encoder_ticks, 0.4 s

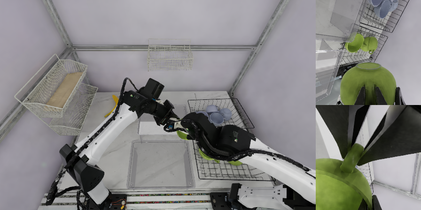R joints 58 76 82 -55 45 -44, 271 -92 313, 85 3 -53, 53 -11 84, 7. L joints -37 100 106 -59 35 -75, 286 -32 293, 5 -75 -66, 40 -59 71, 11. Camera -55 59 796, 64 -1 -76, -1 -100 1
2705,2908,2977,1428,2555,1543,7,1632,3182,3259,1373,2444,1198,11

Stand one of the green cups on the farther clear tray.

2705,2908,2977,1427,2556,1543,0,1634,3181,3256,1374,2451,1196,29
